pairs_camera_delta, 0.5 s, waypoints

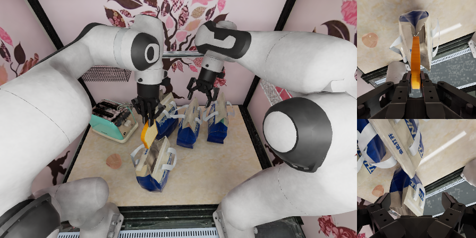R 90 -77 734, -29 86 41, 79 46 -40, 85. L -114 8 593, -10 86 50, 93 27 -27, 13. Camera 881, -1 -65 -76

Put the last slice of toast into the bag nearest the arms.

R: position x=+0 y=+0 z=+0 grip=-1 | L: position x=+14 y=+19 z=-21 rotation rx=-1.1 ry=-6.2 rz=-3.6 grip=-13
